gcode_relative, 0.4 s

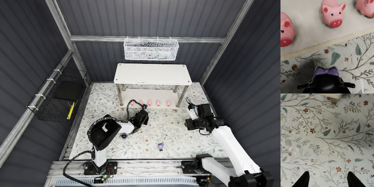R 233 -273 143, 41 9 -91, 21 -98 0, 58. L 358 23 39, 74 -31 -59, -39 -92 -1, 36. Camera -118 70 885, 64 -1 -77, -1 -100 1

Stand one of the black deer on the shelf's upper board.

T1 G91 G1 X0.0 Y0.0 Z0.0 A0.0 B0.0 C0.0 S58.7
T2 G91 G1 X-5.2 Y-42.4 Z2.7 A-0.1 B0.1 C-10.7 S31.8
